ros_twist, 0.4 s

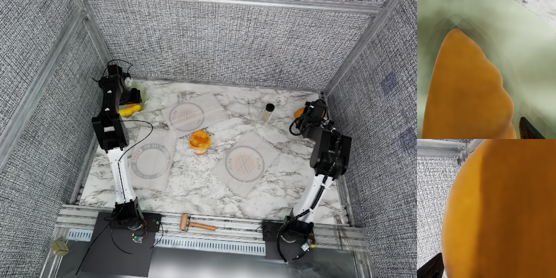R 571 -440 48, 80 -24 -56, -54 15 -83, 91. L 565 432 47, 36 -10 -93, 12 -98 15, 65. Camera -139 26 983, 48 1 -87, 7 -100 2

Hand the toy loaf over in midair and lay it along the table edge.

right_twist: {linear: {x: -0.111, y: 0.034, z: 0.020}, angular: {x: 0.01, y: -0.03, z: 0.02}}
right_gripper: {position: 0.091}
left_twist: {linear: {x: 0.002, y: -0.006, z: -0.008}, angular: {x: 0.01, y: 0.00, z: -0.01}}
left_gripper: {position: 0.065}
